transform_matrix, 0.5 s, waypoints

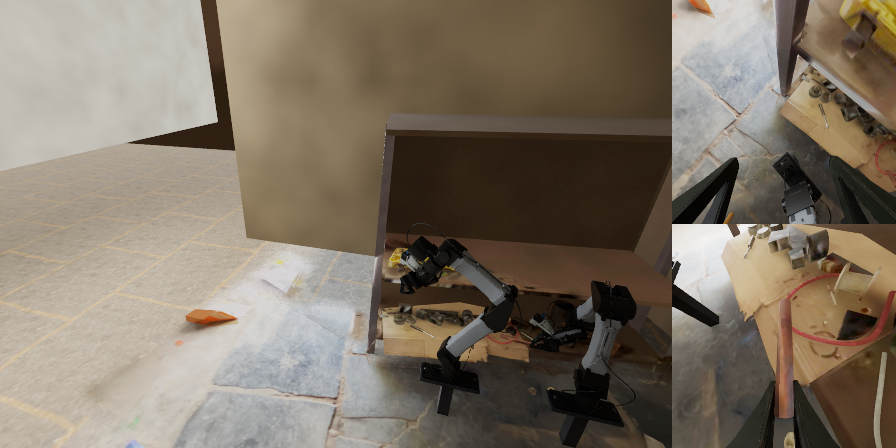R 265 -122 188, 11 76 -64, 93 -30 -20, 18. L 90 393 496, 32 39 -86, 76 -65 -2, 92. Camera -971 384 1232, 87 25 -42, 28 -96 0
right matrix: 0.350 0.931 0.107 0.265 0.578 -0.304 0.757 -0.122 0.738 -0.203 -0.644 0.188; gripper: 0.018
left matrix: 0.567 0.761 0.316 0.090 0.651 -0.649 0.394 0.393 0.504 -0.018 -0.863 0.496; gripper: 0.092

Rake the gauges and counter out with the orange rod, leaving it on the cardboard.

right matrix: 0.289 0.951 0.107 0.279 0.558 -0.258 0.788 -0.059 0.778 -0.168 -0.606 0.194; gripper: 0.000
left matrix: 0.567 0.760 0.316 0.090 0.651 -0.649 0.394 0.393 0.505 -0.018 -0.863 0.496
